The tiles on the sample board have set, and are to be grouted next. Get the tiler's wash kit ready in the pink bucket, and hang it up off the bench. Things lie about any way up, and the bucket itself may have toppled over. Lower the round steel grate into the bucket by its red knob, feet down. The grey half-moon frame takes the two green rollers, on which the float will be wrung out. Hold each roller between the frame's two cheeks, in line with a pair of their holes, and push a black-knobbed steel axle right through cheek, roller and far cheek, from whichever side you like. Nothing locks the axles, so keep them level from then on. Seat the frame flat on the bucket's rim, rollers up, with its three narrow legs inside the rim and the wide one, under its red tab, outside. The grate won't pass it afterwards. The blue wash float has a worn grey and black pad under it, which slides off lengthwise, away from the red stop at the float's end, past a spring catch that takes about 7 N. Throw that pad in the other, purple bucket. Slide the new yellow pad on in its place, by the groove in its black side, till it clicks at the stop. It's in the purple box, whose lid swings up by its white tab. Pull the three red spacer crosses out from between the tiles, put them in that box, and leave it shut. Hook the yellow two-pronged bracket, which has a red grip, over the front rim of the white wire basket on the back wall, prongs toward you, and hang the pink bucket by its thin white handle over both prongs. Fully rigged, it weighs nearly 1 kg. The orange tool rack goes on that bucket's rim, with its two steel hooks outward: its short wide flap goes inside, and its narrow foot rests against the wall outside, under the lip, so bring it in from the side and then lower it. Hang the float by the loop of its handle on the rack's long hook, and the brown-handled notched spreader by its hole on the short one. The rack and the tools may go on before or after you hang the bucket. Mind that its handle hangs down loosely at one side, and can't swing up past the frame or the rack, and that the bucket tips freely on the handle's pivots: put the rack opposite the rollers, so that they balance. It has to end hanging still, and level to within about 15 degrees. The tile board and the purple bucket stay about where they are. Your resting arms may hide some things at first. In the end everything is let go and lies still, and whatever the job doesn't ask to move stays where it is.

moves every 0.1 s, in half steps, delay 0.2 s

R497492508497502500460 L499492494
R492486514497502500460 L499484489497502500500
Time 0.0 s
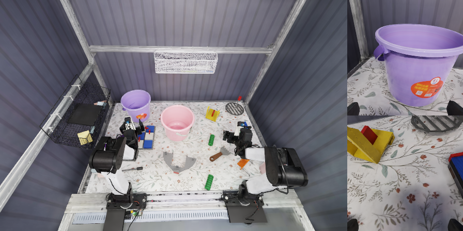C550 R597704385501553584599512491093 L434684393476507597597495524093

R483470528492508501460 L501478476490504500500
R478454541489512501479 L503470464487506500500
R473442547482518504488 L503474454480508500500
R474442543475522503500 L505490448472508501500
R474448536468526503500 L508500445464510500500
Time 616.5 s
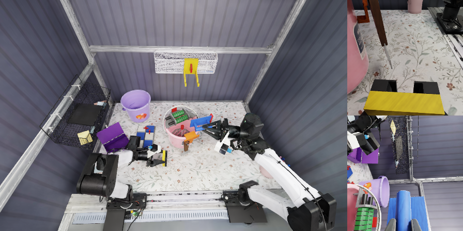C550 R534634345401503515499400508016 L489697337595530507506502400056

L507494488499506489490
L507494488499506489490
L507496488499508489490
L507496488499508489490
L507496488497506490490
L507496488496506489490
L507496488496506489490
L507494488497506490490
L507496488497506490490
L507496488497506490490
L507496488497506490490
L507496488497506490490
L507496488497506490490
L507496488497506490490
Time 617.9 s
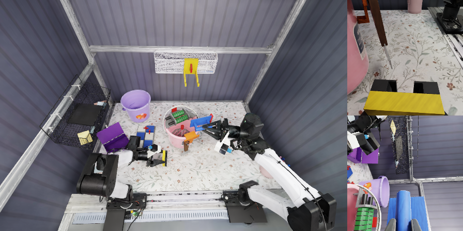C550 R534634345401503515499400508016 L489696337595530506506502400056

L505498491496506492490
L502500494499504494490
hold
hold
hold
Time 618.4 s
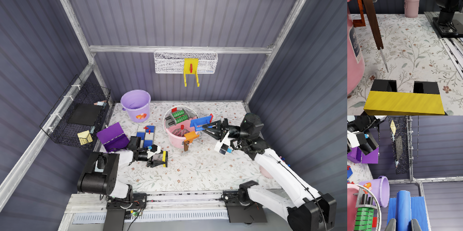C550 R534634345401503515499400508016 L490696336596527504504500400056

hold
L500504500501500498490
L500506500500498500490
L500516500500494500490
L500522503499492502490
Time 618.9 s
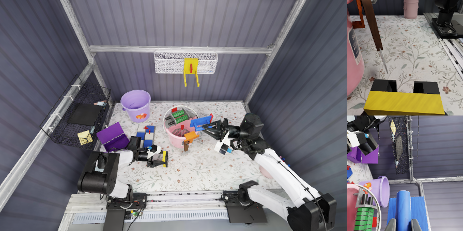C550 R534634345401503515499400508016 L490696336597526503503501400056

L501524506499490502490
L500522510500488503490
L500518513500490503490
L499518514502490504490
L499518517502492504490
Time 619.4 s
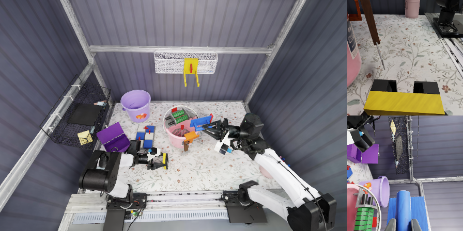C550 R534634345401503515499400508016 L490700334597524506507499400056

L499518514501492506490
L500518513501494506490
L499514512502494507490
L498514509501494506490
L498510509501494506490
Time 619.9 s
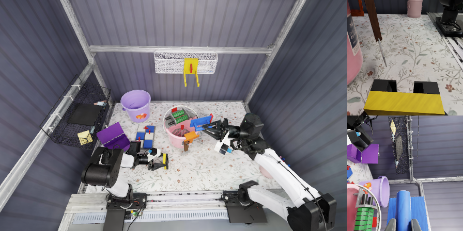C550 R534634345401503515499400508016 L491702335597524508508500400056

L498510509501494506490
L498510509499494507490
L498510509498494506490
L498510506498494506490
L498510506498494506490
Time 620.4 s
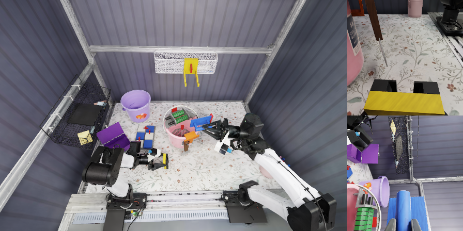C550 R534634345401503515499400508016 L491702335597524508508501400056

L498510506498494506490
L498510509498496506490
L498510509499496507490
L498508509499496507490
L498508509499494507490
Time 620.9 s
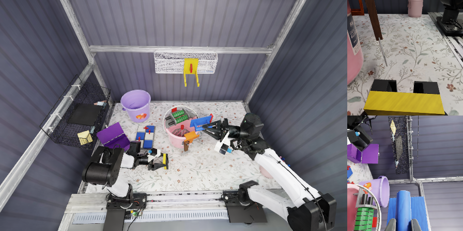C550 R534634345401503515499400508016 L491702335597524508508500400056

L498508509501494506490
L498506509501494506490
L498506509501496506490
L498506509499496507490
L498506509499496507490
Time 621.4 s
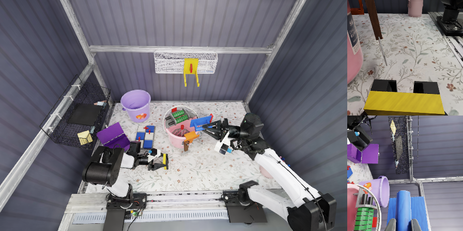C550 R534634345401503515499400508016 L491702335597524508509500400056

L498506509501496506490
L499506512501496506490
L499504512501496506490
L499504512501496506490
L499504512501496506490
L499504512501496506490
L499504512501496506490
L499504512502496504490
L498504509
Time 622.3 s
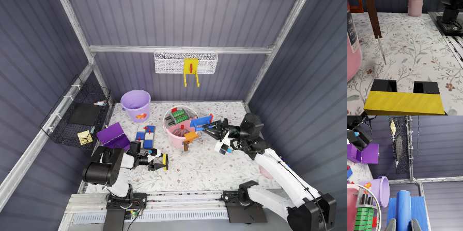C550 R534634345401503515499400508016 L490703334597524508509499400056

L499502504
L499502504
L499502504500498503522
L499502504502498501522
L499502504502498501520
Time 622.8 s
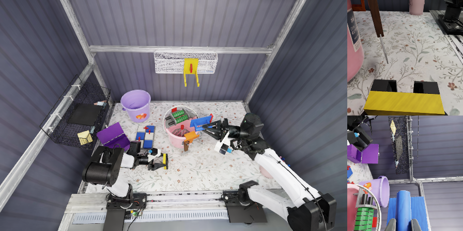C550 R534634345401503515499400508016 L490703335596525509509500400057

hold
hold
hold
hold
hold
hold
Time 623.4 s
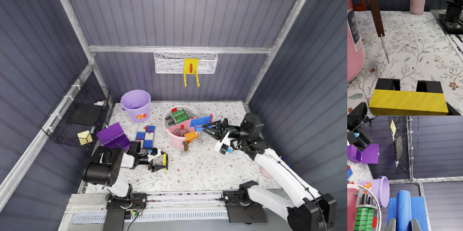C550 R534634345401503515499400508016 L490703336596526510510501400077

hold
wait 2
L494498501
L490496503502498501500
L480492502
L472488503
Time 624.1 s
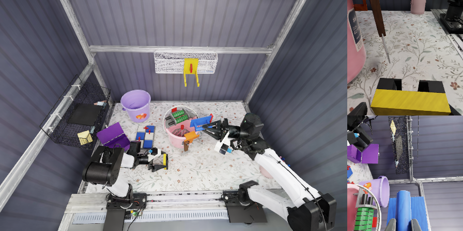C550 R534634345401503515499400508016 L490704335596526510510500401077

L466482501
L463478492
L466474481500506497500
L469468478499506494500
L477448477497506498500
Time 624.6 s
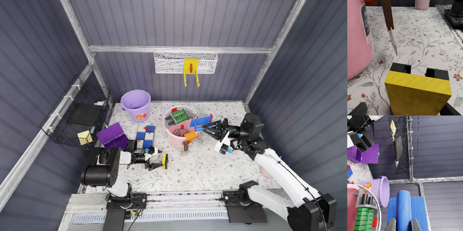C550 R534634345401503515499400508016 L483703338595529513513502401077

L483430476496506499500
L496398476496506512500
L503382477493506522500
L508382471488504534500
L512394466479502542500
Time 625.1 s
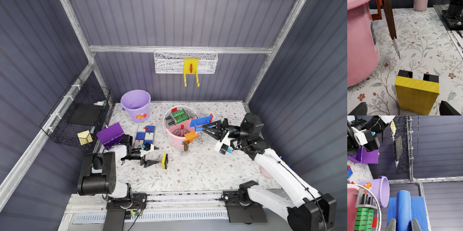C550 R534634345401503515499400508016 L480691339594533512511508401077

L508428463472498549500
L504452465471496553500
L499484469472492555500
L495504473477492558500
L493522479482492559500
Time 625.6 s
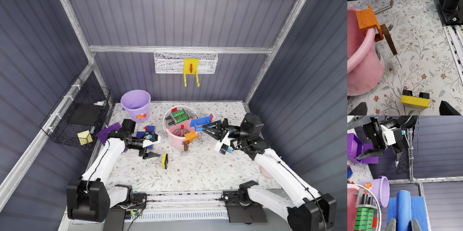C550 R534634345401503515499400508016 L484671338582556509504510401077

L491528488486492560500
L491536493489492560500
L488538496492492559500
L487532497493492558500
L486526499496492558500
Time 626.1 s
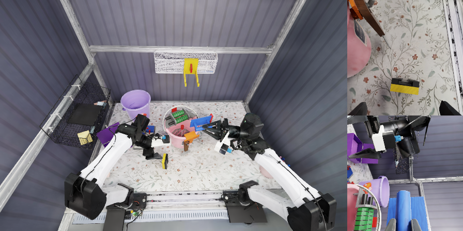C550 R534634345401503515499400508016 L487675335555583502500503400077

L486516499498492552500
L484510498499494550500
L484510498499494540500
L486514499498494534500
L485518496497494523500
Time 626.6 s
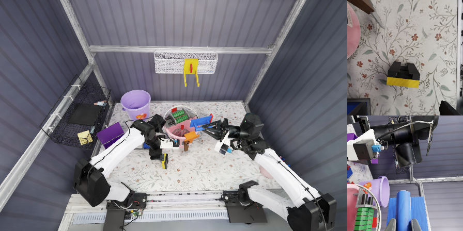C550 R534634345401503515499400508016 L488680335530595501499501400077

L487514497499494514500
L490512497501496508500
L492514494499498507500
L493514492
L495512493
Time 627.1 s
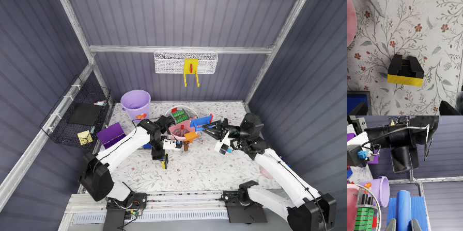C550 R534634345401503515499400508016 L487683335519598501501501400077

L495514493
L495512493
L495508493
L495504493
L493504492
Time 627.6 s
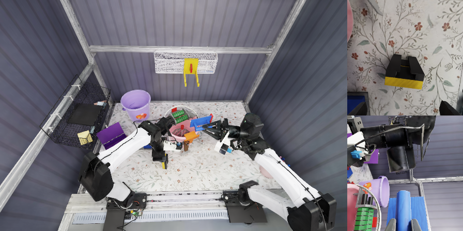C550 R534634345401503515499400508016 L488685335519598502501502400077

L493504492
L493504492
L493504492
L493504492
L493504492
L493502492
L493502492
L493502492
L493502492
L492508494498504503500
L492516497498508503500
L496532499498516503500
L498544503499524502500
L500550503499524502500
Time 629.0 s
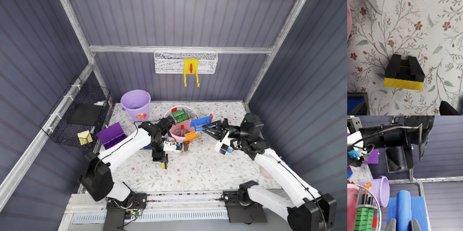C550 R534634345401503515499400508016 L487686335518598501500501400077

L503544502500524500500
L505532504502518497500
L506526502502514497500
L507522501502510497500
L506520499500506497500
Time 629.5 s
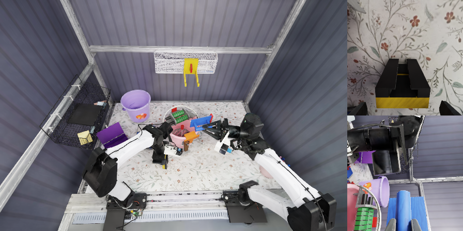C550 R534634345401503515499400508016 L488696335516599499488501401077

L503514500
L502514497
L502516497
L502516494
L502514494
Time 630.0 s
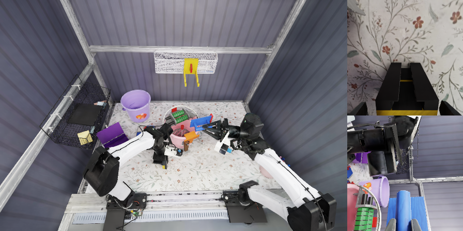C550 R534634345401503515499400508016 L488698336517599500487502401077

L502512494
L501508493
L501506493
L501504493
L499502492
